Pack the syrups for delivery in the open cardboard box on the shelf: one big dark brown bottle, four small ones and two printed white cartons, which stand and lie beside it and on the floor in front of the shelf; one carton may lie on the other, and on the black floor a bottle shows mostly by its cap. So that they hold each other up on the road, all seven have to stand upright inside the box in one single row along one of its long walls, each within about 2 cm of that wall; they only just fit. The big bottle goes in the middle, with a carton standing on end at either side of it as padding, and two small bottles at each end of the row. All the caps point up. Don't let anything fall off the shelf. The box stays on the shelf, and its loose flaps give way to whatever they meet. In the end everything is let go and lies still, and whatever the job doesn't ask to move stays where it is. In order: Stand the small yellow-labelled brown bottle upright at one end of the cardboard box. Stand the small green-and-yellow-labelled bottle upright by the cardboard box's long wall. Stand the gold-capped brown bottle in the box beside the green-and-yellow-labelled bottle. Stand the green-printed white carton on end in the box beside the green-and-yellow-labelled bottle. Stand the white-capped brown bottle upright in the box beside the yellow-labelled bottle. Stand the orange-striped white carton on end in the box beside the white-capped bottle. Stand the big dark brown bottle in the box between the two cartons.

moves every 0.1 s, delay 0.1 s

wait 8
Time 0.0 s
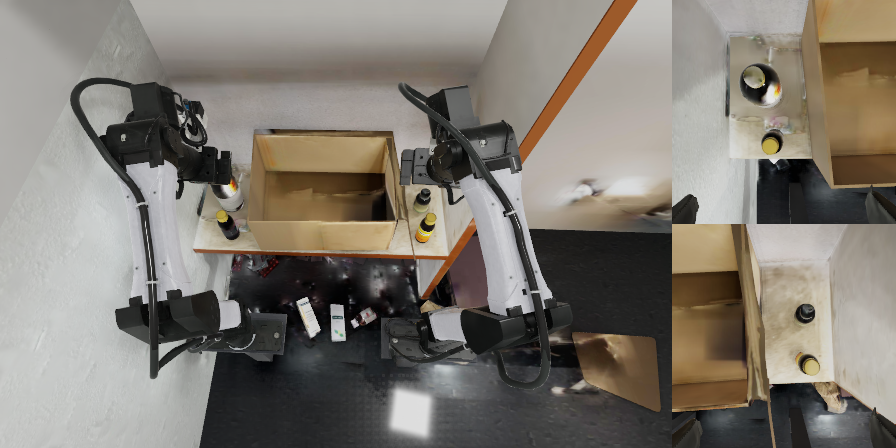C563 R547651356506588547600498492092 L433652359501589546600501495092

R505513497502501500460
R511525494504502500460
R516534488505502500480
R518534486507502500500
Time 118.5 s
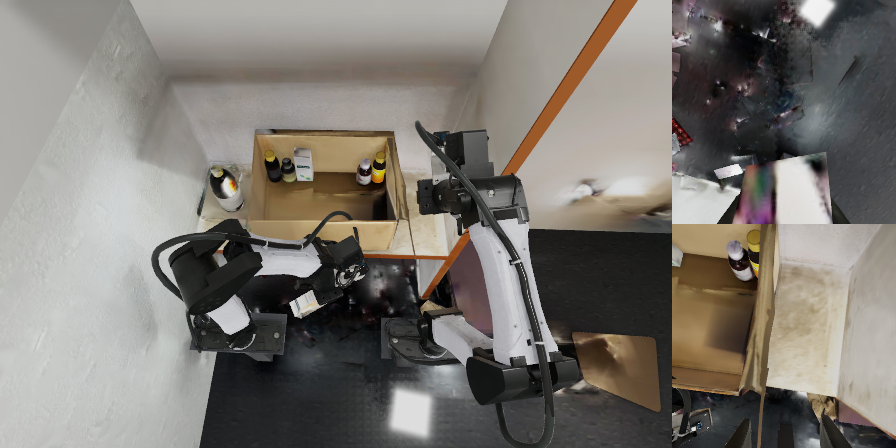C563 R548659349494583555599500511036 L494730321507600501539498408038

L527418516514488489490
L524417519516487486490
L522416521516487483490
L518416523517486481490
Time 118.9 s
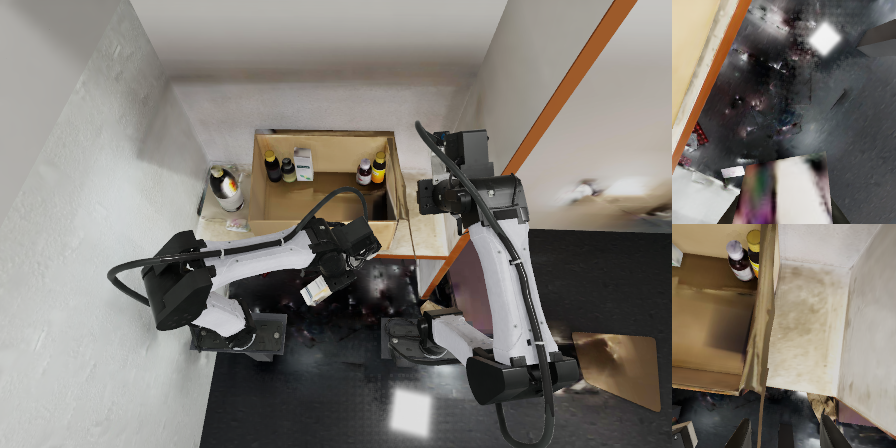C563 R548659349494583555599500511036 L500709324514598510547502412038

L516415523517487479490
L512414524517487478490
L509414524517487478490
L505414526518486479490
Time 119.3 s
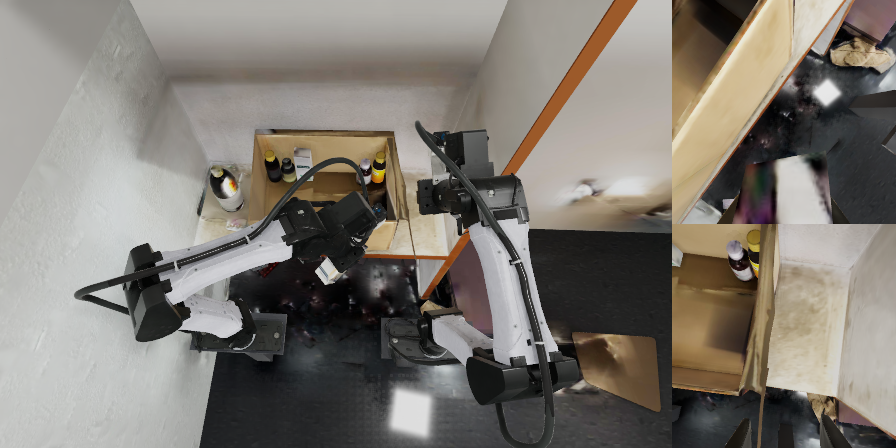C563 R548659349494583555599500511036 L508681331535589529558504418038

L501415529518484480490
L496419539520481481490
L492423546521479482490
L488446559523474488490
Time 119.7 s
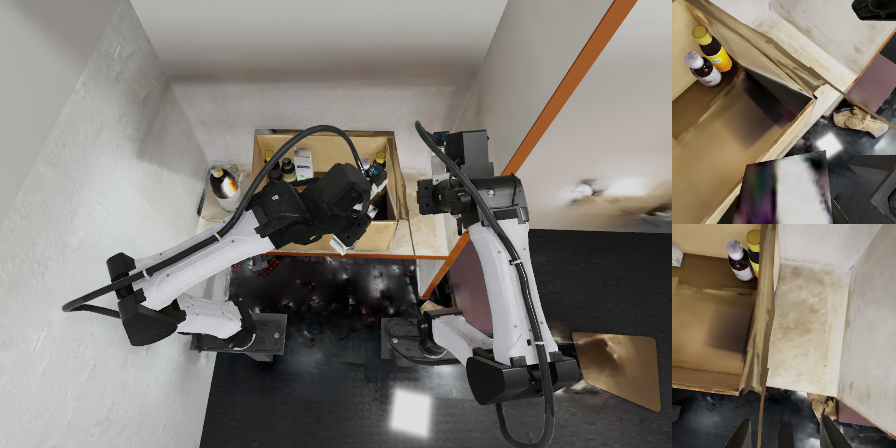C563 R548659349494583555599500511036 L512658341547574549569504427038

L485468569523471493490
L484505570518469499490
L483532565514470503490
L483554556509472504490
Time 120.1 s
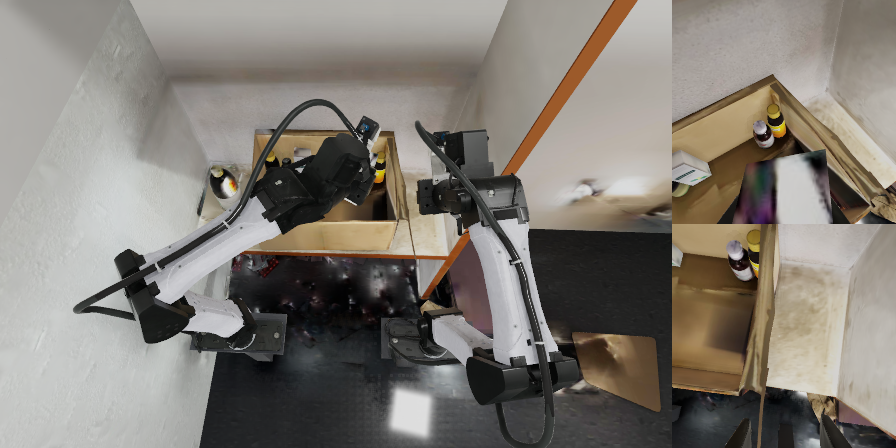C563 R548659349494583555599500511036 L512649363539553575586509449038

L483561551507473501490
L481561548507473497490
L480560546508473493490
L479556540507475491490
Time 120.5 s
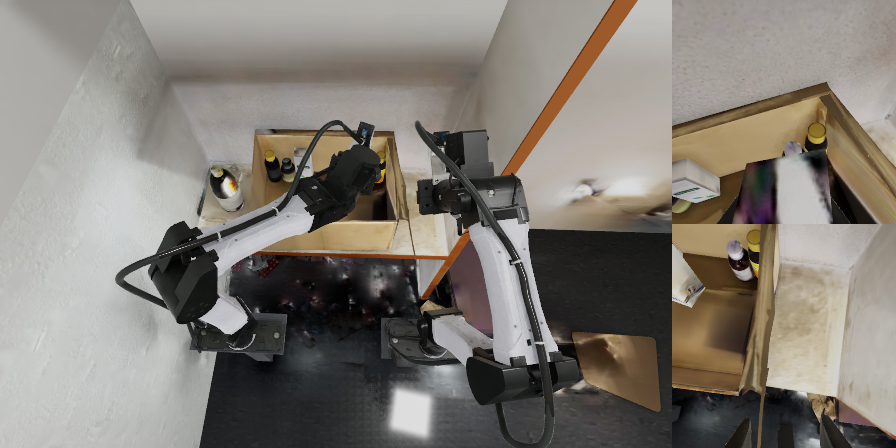C563 R548659349494583555599500511036 L512669382520543588596510473038

L480552534507477490490
L483537525504484493490
L486527519502490497490
L489512510501494498490
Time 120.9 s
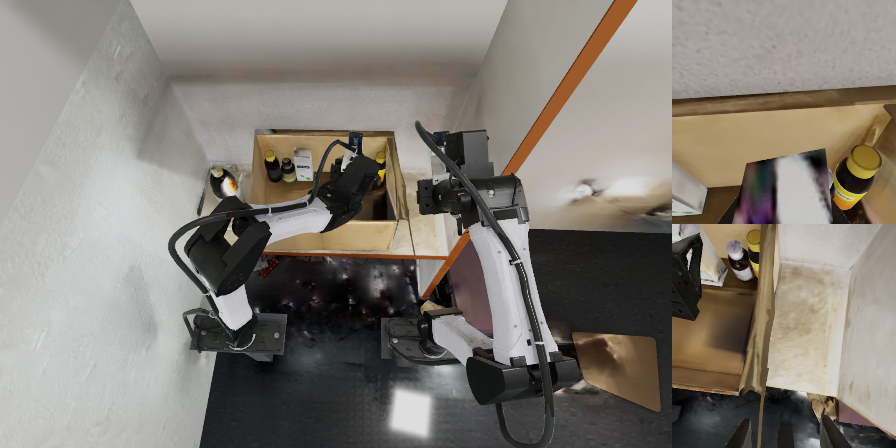C563 R548659349494583555599500511036 L510685394507536593600502491038

L492504503501495499490
L495501499500496499490
L496500498501497499490
L496500498501497499490
L496500498501497499490
L496500498500497499490
L496501498500497499490
L496500498501497499490
L496500498501497500490
L496500498500497500490
L496500498500497500490
L496500498501497499490
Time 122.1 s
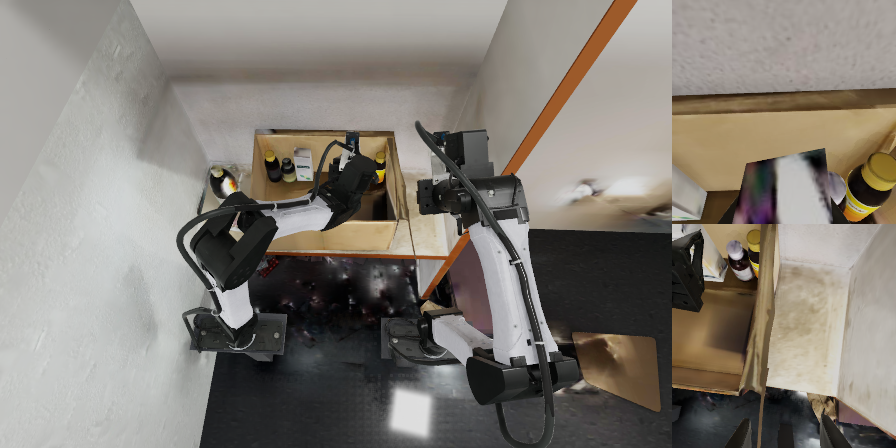C563 R548659349494583555599500511036 L508687396506536593600501493038

L496499499501497499490
L496500498501497499490
L496500498501497499490
L496500498500497499490
L496500498500497500490
L496500498501497500490
L496500498501497499490
L496500498501497499490
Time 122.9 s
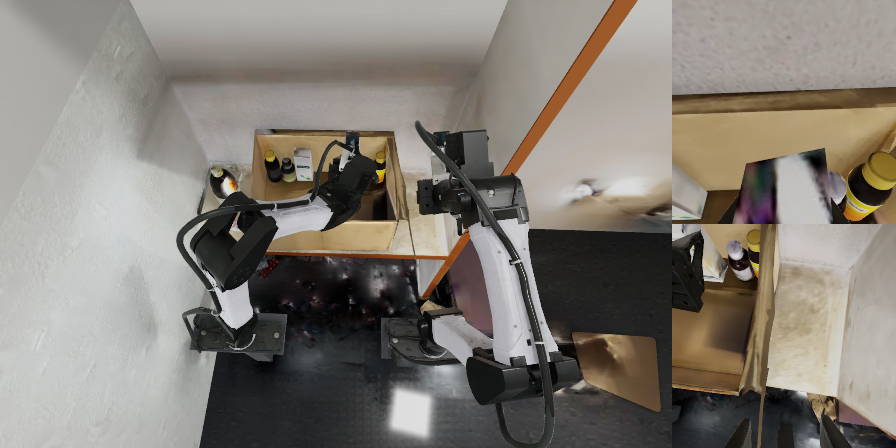C563 R548659349494583555599500511036 L508687396506536593600501493038

L496504505501497499490
L496509512501496499490
L495514517500496499490
L497512520500497499490
L501500516502498497490
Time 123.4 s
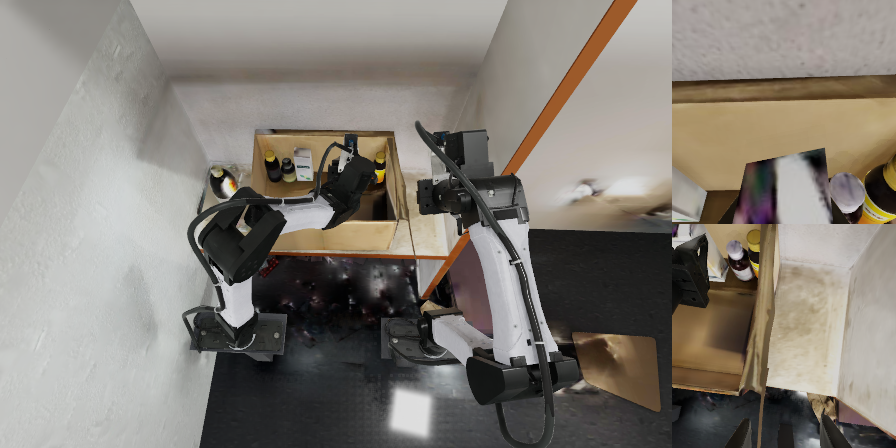C563 R548659349494583555599500511036 L507693399503538593600503496038

L504496514503499496490
L505496511504500497490
L504499511503500497490
L502500510
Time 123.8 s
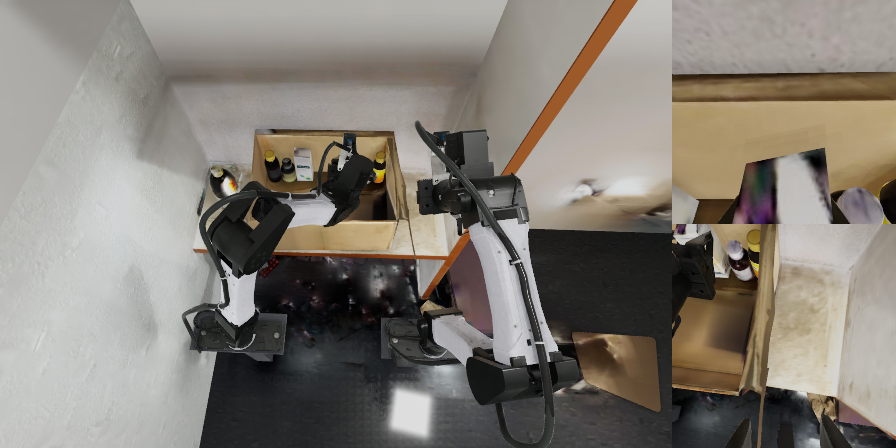C563 R548659349494583555599500511036 L507696403503537593600501497038

L502496507
L503494506
L504494506503500498490
L504498506
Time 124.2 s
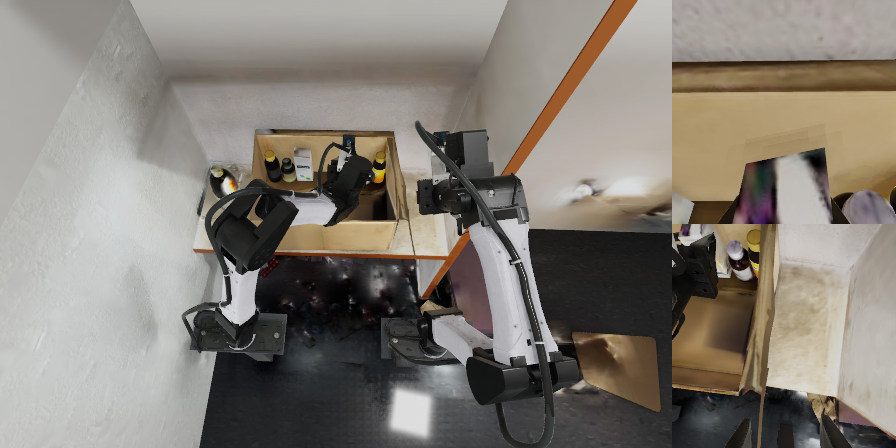C563 R548659349494583555599500511036 L507699404503537593600501497038

L502500505
L502499504
L501498503
L501498502
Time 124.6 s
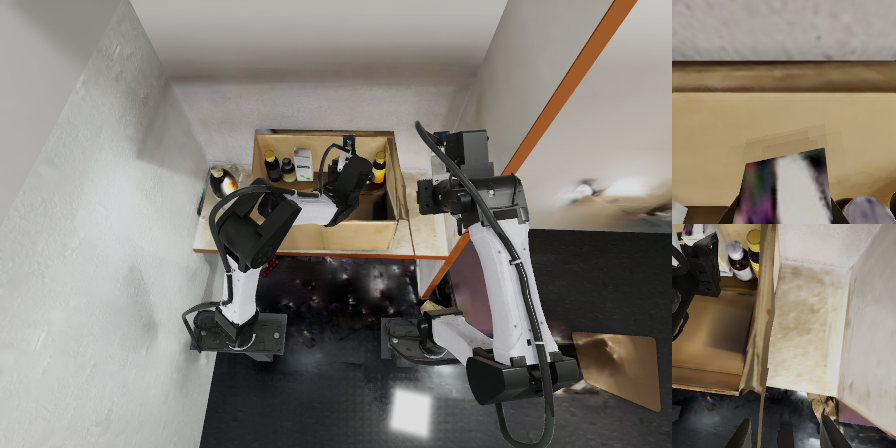C563 R548659349494583555599500511036 L507699405503536593600499497038

L501498502
L501498502
L501498502
L501498502
L501498502
L501498502
L500498501
hold
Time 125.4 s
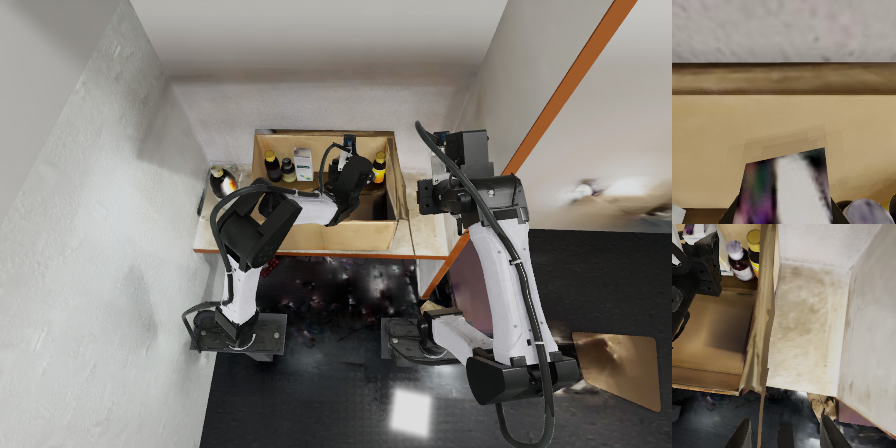C563 R548659349494583555599500511036 L507699405503535593600500497038

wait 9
L501497500
L501497500
L501497500500500500524
L500497500500500500524
L500498500500500500520
hold
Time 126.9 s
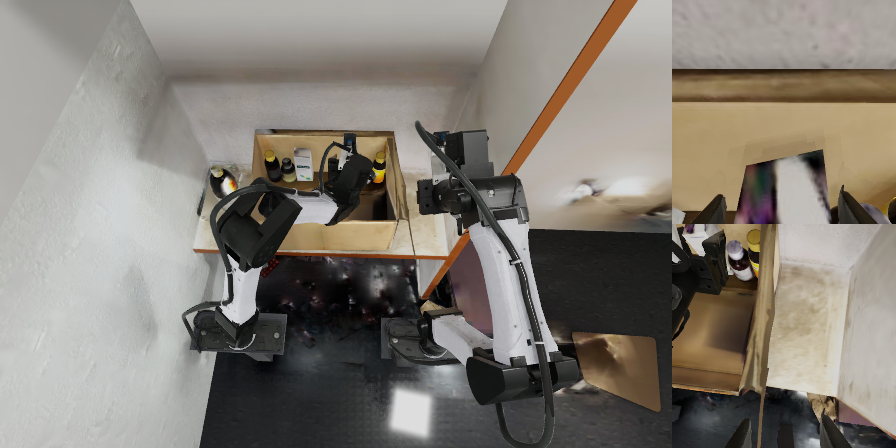C563 R548659349494583555599500511036 L508699406503535594600499497060

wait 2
L500494499
L500490499
L500477492501500500510
L500464485502500499510
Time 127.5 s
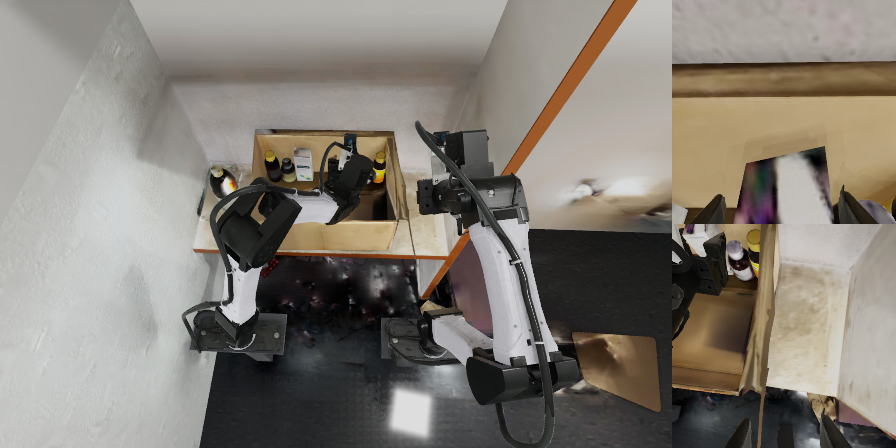C563 R548659349494583555599500511036 L507700405502538593600501497063

L498450480503500498496
L496444478504500497492
L480448476501501497500
L463454476497502498500
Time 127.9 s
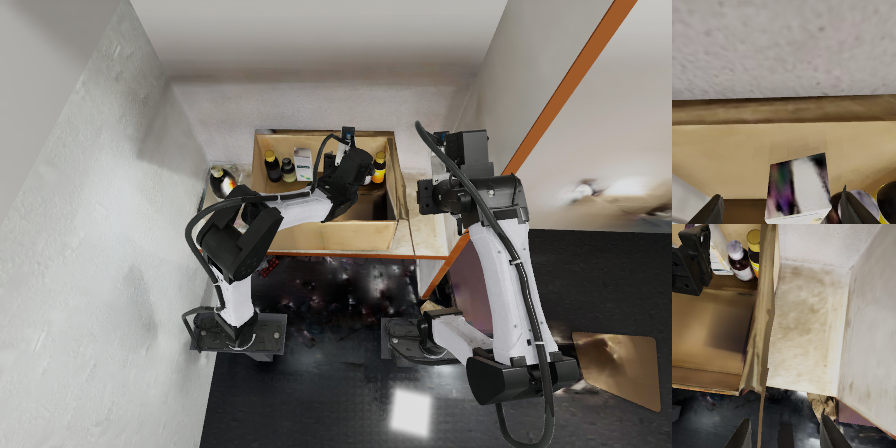C563 R548659349494583555599500511036 L505690402502539592600503497063

L445463476495501499500
L432474479493500500500
L430486479492499501500
L433492478491500500500
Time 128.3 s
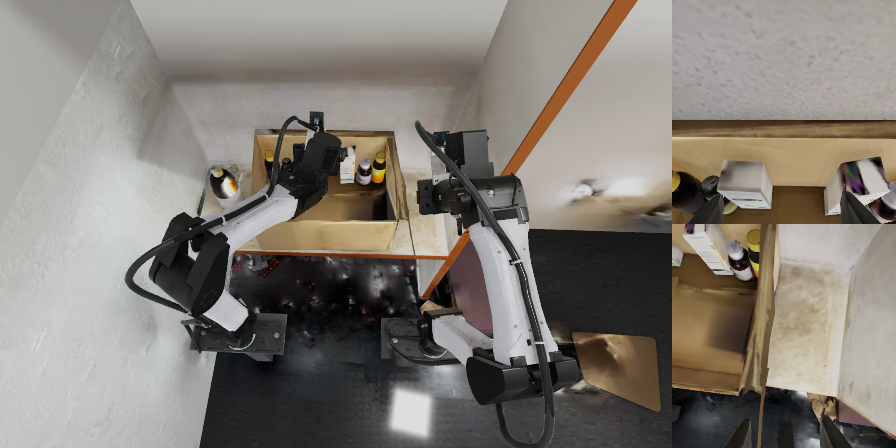C563 R548659349494583555599500511036 L485674395499544590600503500063

L435494476491499500500
L435494475492498499500
L436496473493497499500
L437498472492497498500
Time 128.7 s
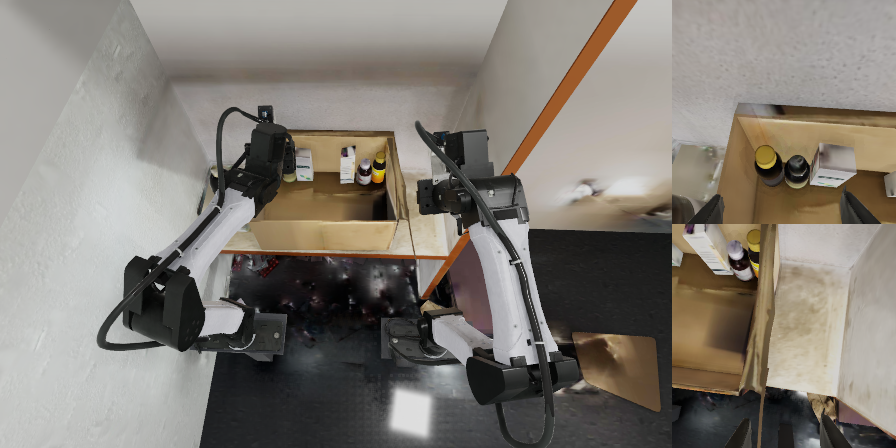C563 R548659349494583555599500511036 L458669390491552585600503509063

L438503471492496498500
L439504472492495497500
L450511479492497495500
L460518486492499494500
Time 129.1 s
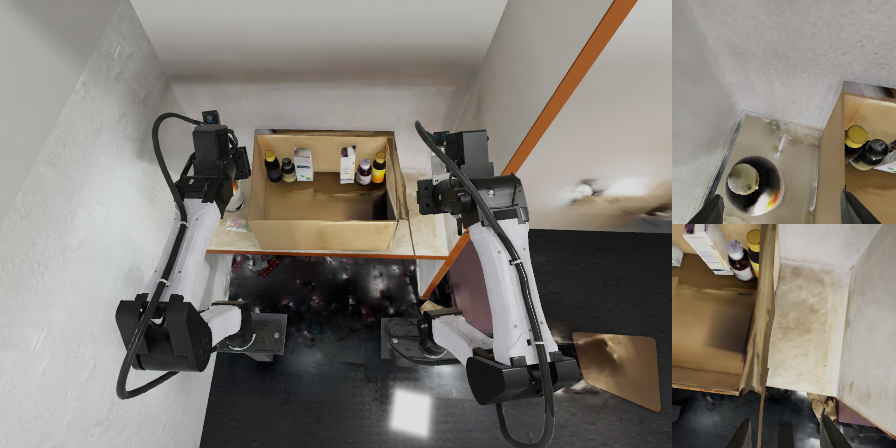C563 R548659349494583555599500511036 L432669381480561577597503522063

L481521498496503495500
L497524506498505497500
L507521505498505498500
L507521499496504498500
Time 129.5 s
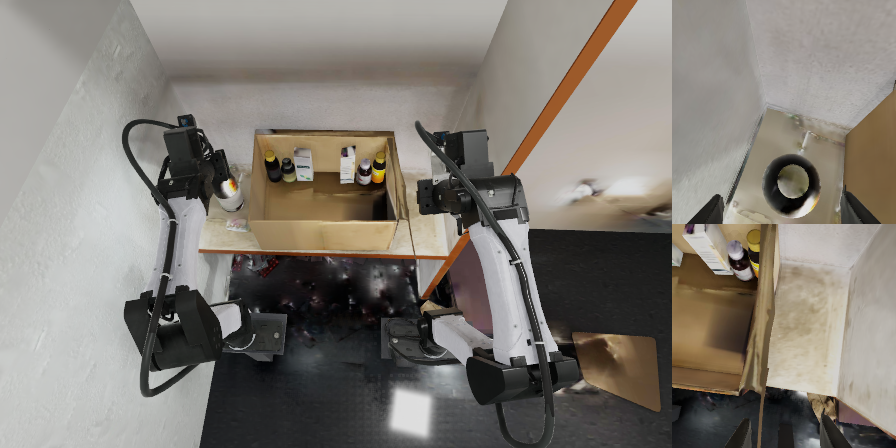C563 R548659349494583555599500511036 L423672381480563575597500525063

L505516497497503498500
L505514497497503499500
L504514496497502499500
L504513496497502499500
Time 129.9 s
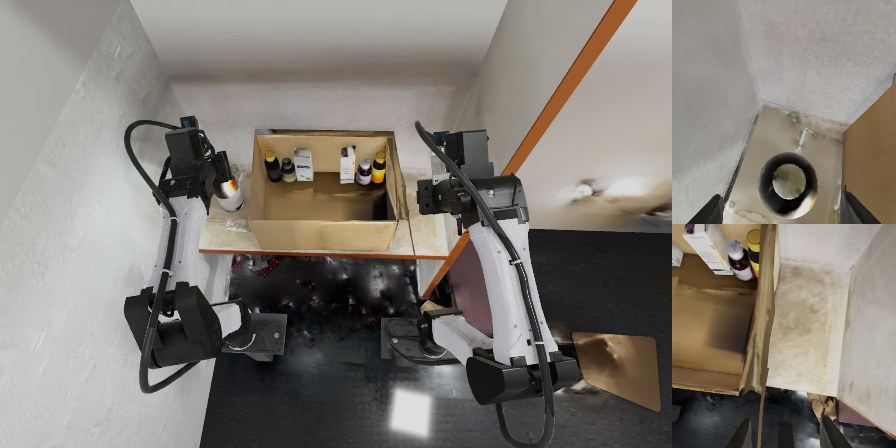C563 R548659349494583555599500511036 L423674382482564575597500523063

L504513496498501499500
L504513496498501499500
L504513496497501499500
L504512497498501499500
L504511497
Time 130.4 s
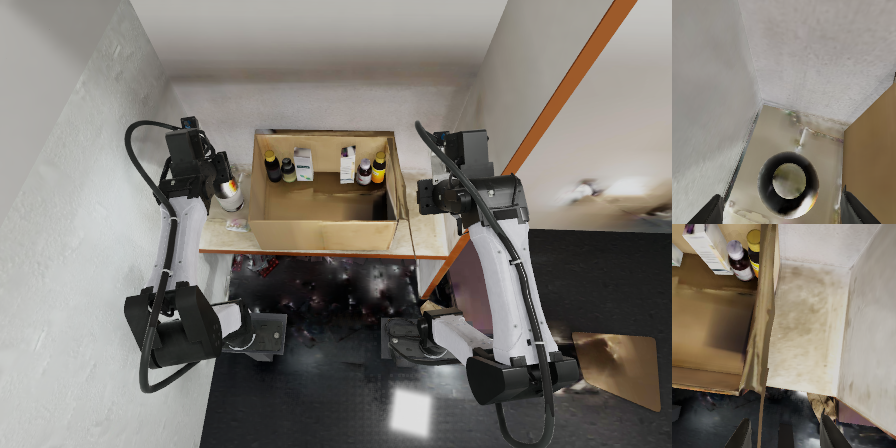C563 R548659349494583555599500511036 L423674382482564575597500523063

L504512497498501499500
L504512496498501499500
L504512496498501499500
L504512496498501499500
L504512497498501499500
L504512497498501499500
L503509497
L503507498
L504507498
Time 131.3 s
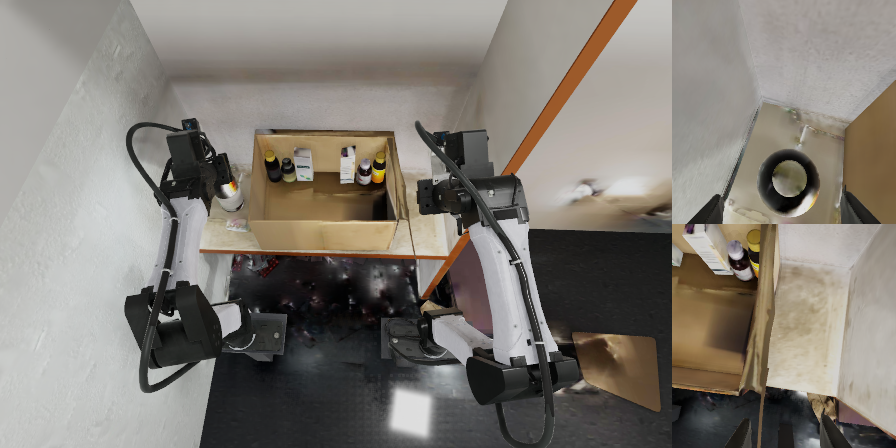C563 R548659349494583555599500511036 L423675381482565574597500523063

L504507498
L503507498
L503507498
L503507498
L503507498
L503507498
L504507498
L503505498
L502502499
L502501499
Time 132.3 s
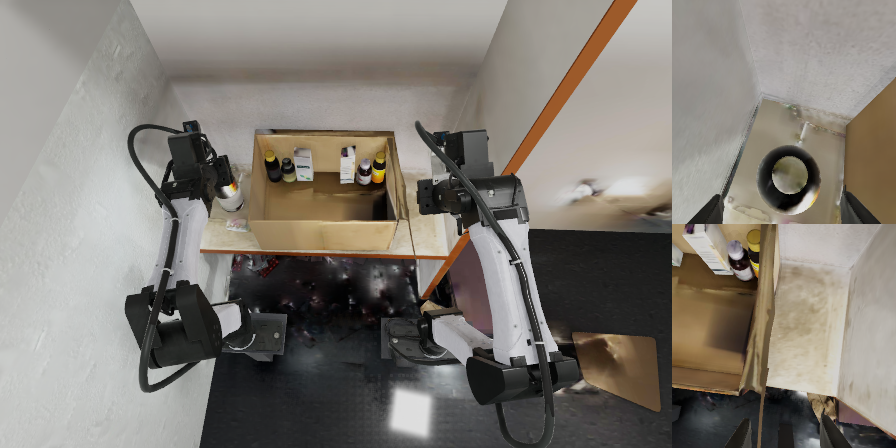C563 R548659349494583555599500511036 L423677381482566573597500523063

L502501499
L502501499
L502501499
L502501499
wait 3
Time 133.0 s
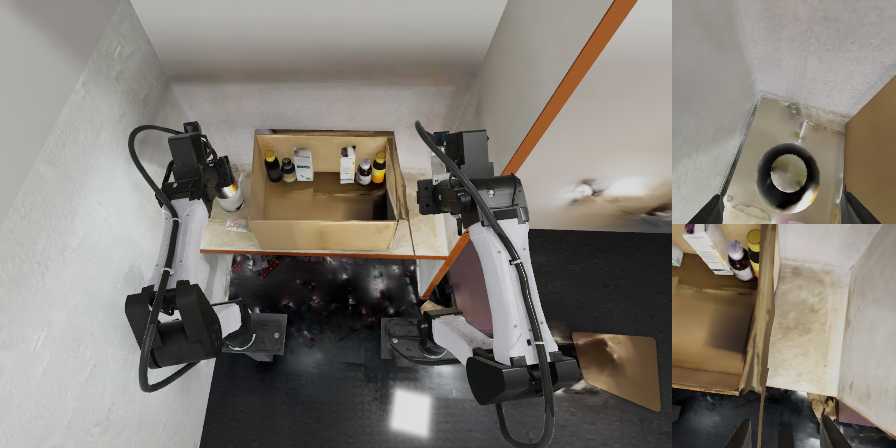C563 R548659349494583555599500511036 L424677381483566573597500523063

L500498500
L500505505
L501512509
L501514507
L501520506496500499500
L501519506497500499500
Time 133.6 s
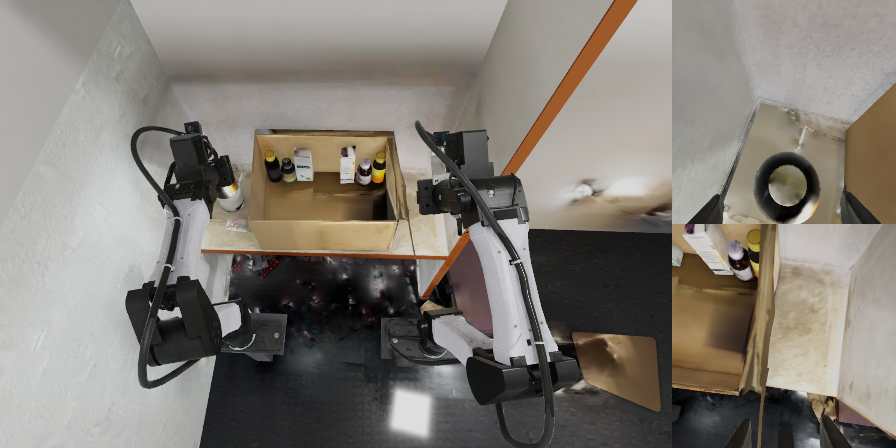C563 R548659349494583555599500511036 L423679383483564575597500523063

L501518507
L501517505
L502513504
L502513504
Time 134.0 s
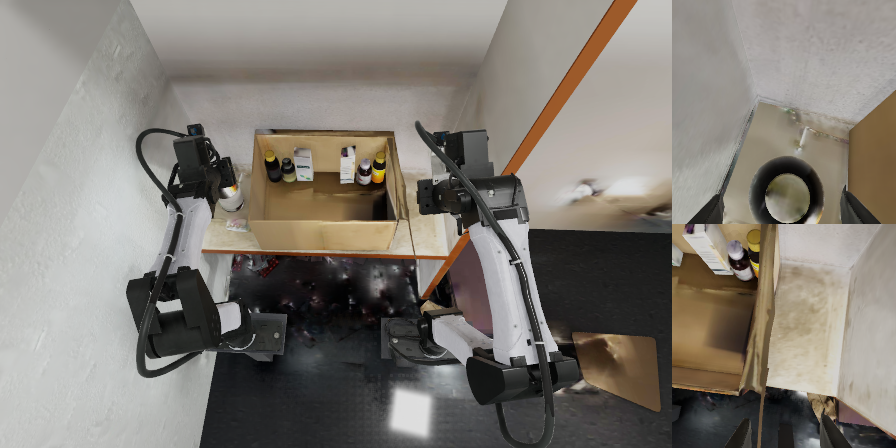C563 R548659349494583555599500511036 L423682384483564575597500523063

L502513504
L501515504
L501515504
L502512503
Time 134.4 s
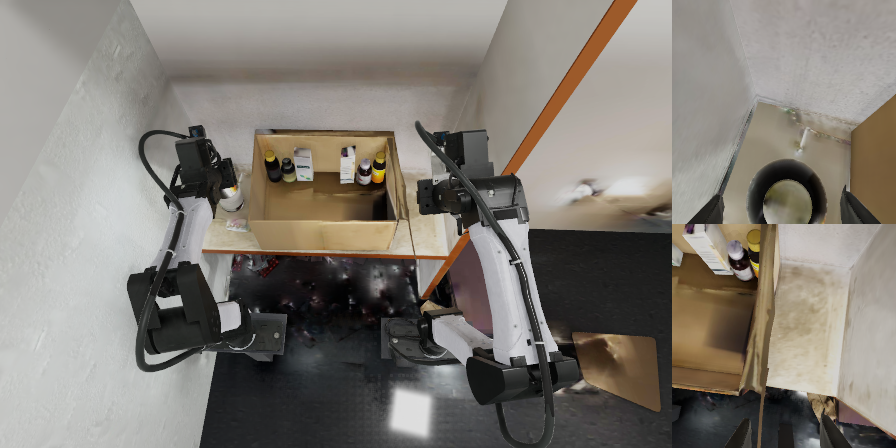C563 R548659349494583555599500511036 L423684385483564575597500523063

L502509502
L502507502
L502507502
L502507502
L502506501
L502507501
L502507501
L502507501
L502506501
L502506501
L502505501
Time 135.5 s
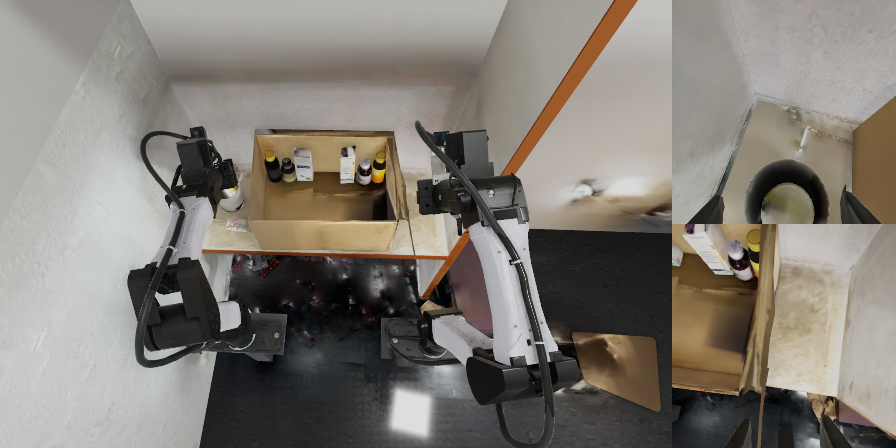C563 R548659349494583555599500511036 L423686386483565574597500523063

L502504501
L502505501
L501503501
L501503501
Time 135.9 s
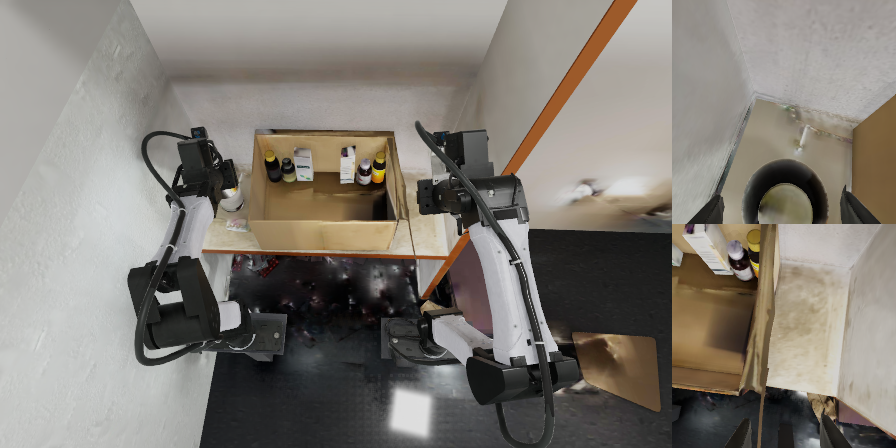C563 R548659349494583555599500511036 L423687386483566574598500522063

L501503501
L501502501
hold
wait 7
L500499500500500500460
